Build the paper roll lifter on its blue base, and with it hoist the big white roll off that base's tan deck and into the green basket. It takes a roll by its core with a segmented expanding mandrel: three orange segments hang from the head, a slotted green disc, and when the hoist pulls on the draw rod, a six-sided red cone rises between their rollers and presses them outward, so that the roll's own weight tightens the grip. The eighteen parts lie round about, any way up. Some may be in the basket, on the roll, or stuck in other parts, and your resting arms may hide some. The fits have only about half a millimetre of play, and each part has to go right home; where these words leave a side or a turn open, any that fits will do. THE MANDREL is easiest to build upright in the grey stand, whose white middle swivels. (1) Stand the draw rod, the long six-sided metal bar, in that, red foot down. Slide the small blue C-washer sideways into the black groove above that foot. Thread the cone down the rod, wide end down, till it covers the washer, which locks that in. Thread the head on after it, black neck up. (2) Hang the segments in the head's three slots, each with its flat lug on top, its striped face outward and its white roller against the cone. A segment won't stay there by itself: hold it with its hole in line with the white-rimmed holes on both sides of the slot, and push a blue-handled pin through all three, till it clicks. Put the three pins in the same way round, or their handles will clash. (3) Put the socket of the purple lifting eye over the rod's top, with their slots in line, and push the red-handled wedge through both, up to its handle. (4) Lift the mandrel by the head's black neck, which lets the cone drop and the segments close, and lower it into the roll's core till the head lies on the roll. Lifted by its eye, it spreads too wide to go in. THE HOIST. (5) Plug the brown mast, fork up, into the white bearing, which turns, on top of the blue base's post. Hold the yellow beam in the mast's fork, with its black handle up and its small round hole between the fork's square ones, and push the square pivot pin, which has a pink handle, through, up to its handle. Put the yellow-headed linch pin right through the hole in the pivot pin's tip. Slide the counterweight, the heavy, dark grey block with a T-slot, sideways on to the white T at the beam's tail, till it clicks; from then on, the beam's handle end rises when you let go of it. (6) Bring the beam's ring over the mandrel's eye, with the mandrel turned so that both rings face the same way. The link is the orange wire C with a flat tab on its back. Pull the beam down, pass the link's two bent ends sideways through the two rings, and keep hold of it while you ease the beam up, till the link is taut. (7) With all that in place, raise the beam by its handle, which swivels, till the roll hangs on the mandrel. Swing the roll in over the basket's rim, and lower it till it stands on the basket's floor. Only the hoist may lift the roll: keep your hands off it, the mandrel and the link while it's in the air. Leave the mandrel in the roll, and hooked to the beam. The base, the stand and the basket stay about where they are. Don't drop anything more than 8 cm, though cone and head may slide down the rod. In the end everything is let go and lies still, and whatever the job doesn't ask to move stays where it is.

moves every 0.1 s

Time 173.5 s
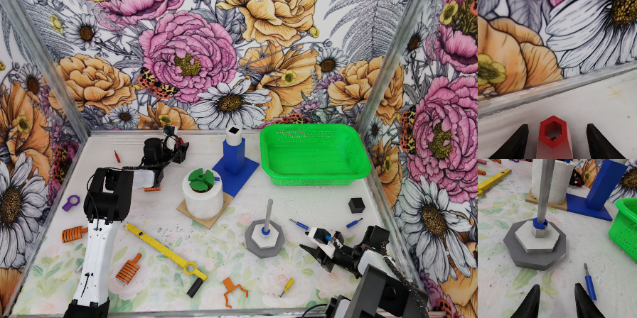C550 R553704340425536555550477583036 L446715449533526591594501466059

L497500503
L497500502
L498501501
hold
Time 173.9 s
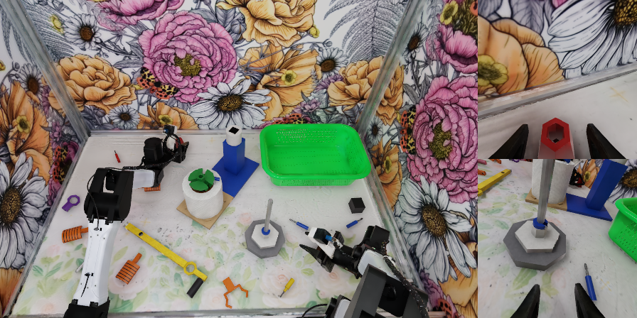C550 R553704340425536555550477583036 L446715450532525591594501467059

hold
hold
hold
L500499500500500500460
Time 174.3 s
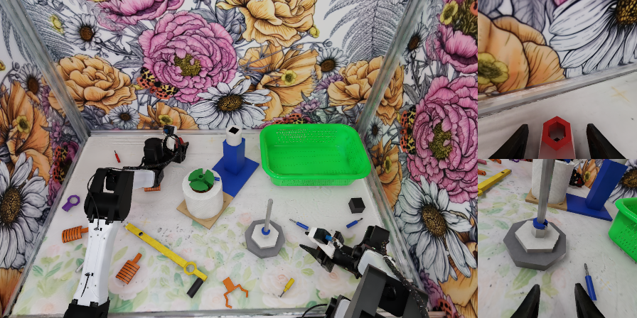C550 R553704340425536555550477583036 L446715450532526591594500467050

L500499500500500500460
L501499500500500500460
L500499500500500500469
L500499500500500500469
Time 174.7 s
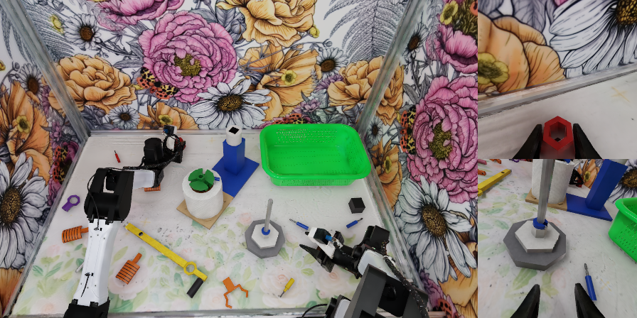C550 R553704340425536555550477583036 L446715450532526591595500467031

L500499500500500500469
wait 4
L500500496497500501490
L499501493495500501490
L498496493495500501490
L498490493495499501490
L498484493495499501490
L500478492496498501490
L503472491497498500490
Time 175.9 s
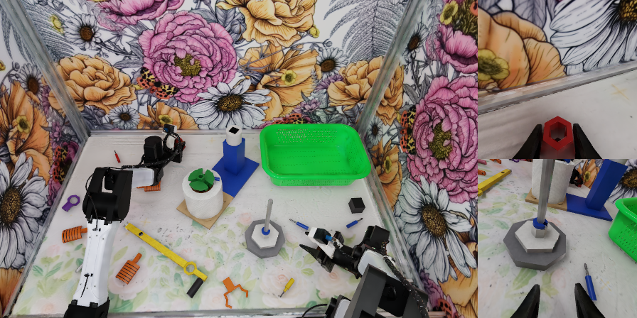C550 R553704340425536555550477583036 L445715449531530590595499468031

L507466491
L511460490499498500490
L513456488
L517453484499497500490
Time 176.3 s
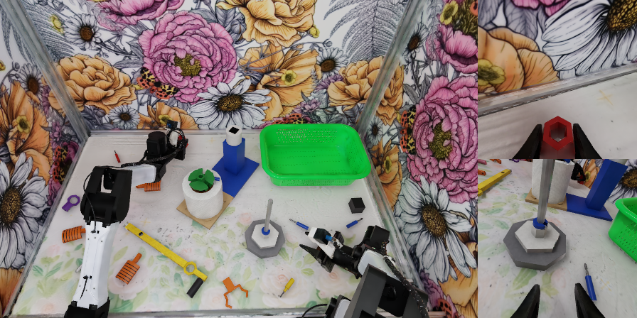C550 R553704340425536555550477583036 L450708447529533590595499469031

L519451481498497501490
L523447475498497501490
L526444469498497501490
L527442463498497500490
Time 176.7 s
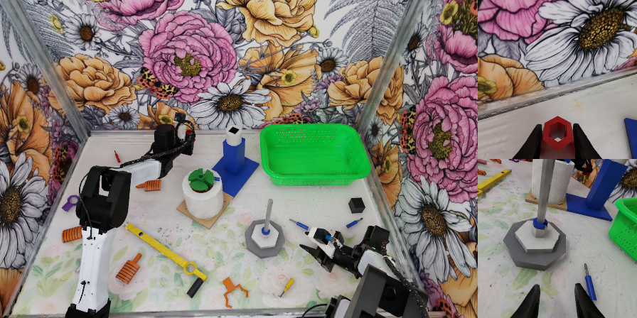C550 R553704340425536555550477583036 L460695440528535589595499470031

L528442459498497500490
L525444455498497500490
L522447453498497501490
L518451450498497501490
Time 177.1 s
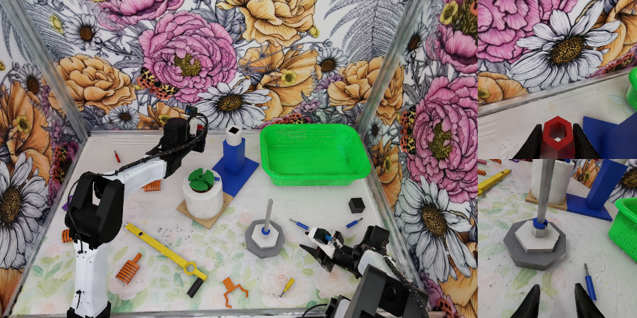C550 R553704340425536555550477583036 L472680430529536589595499469031

L515454449498496501490
L511459448498496501490
L509462448498495502490
L504469451498495502490
